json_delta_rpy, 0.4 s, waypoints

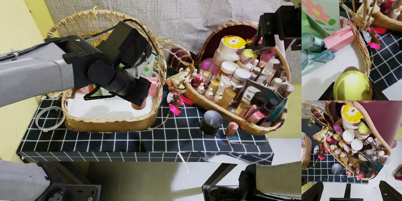R 271 -288 304, 46 2 -89, 1 -100 -2, 92. L 257 41 157, 48 -26 -84, -50 -87 -1, 51. Camera -90 0 551, 62 1 -78, 1 -100 0

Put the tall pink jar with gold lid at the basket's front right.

{"right": {"position": {"x": 0.0, "y": 0.0, "z": 0.1}}, "left": {"position": {"x": 22.2, "y": 31.4, "z": -39.4}, "rotation": {"roll": -1.5, "pitch": -1.4, "yaw": -0.9}, "grip": 0.41}}
